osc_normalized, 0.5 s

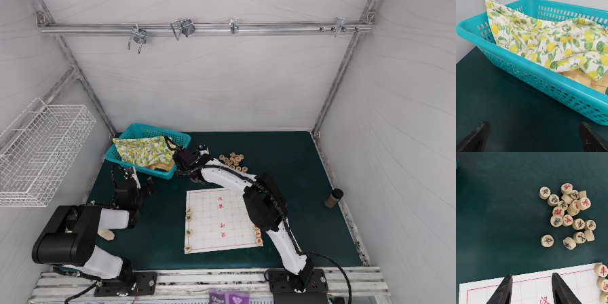R 399 21 114, 60 -14 -79, -1 -99 17, 40. L 376 330 79, 88 21 -42, 24 -97 1, 93. Camera -127 -52 872, 64 -1 -77, -2 -100 0

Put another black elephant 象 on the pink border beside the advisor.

[0.303, -0.218, -0.048, -0.146, 0.039, 0.062, 0.13, 0.000, 0.000, 0.000, 0.000, 0.000, 0.000, -1.00]
